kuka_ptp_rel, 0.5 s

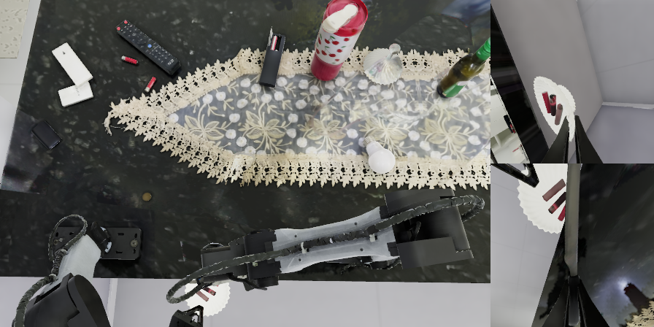R joints 98 91 52 -46 1 -13, -39 -36 32, 0 10 -100, 93 37 3, 12. L joints -143 120 59 -46 -36 -35, -147 75 -43, 55 -32 -77, -72 29 -63, 10. Camera -73 -24 886, 29 0 -96, 1 -100 1

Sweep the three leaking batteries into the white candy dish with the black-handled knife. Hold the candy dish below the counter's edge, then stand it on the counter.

R: PTP_REL {A1 -3.27, A2 -1.76, A3 -0.28, A4 -0.75, A5 -0.95, A6 -3.04}
R: GRIP(0.0)
L: GRIP(0.0)
